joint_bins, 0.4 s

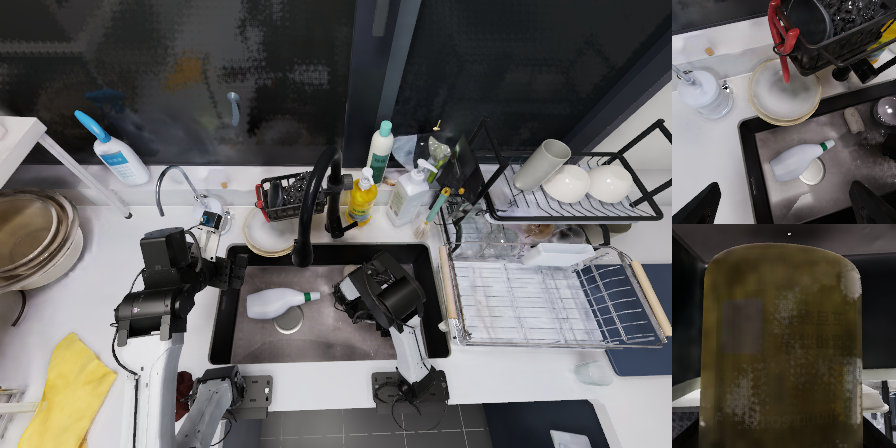R joints 33 124 47 -59 47 -32, 192 -251 179, 0 -88 -48, 100 -4 6, 87. L joints 7 57 68 -59 15 16, 268 216 468, 67 -18 -72, -27 -96 -1, 93. Camera -3 4 1079, 50 -5 -87, -3 -100 4

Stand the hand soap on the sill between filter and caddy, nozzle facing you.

129 158 132 157 129 117 125 128 127 126 129 129 130 255
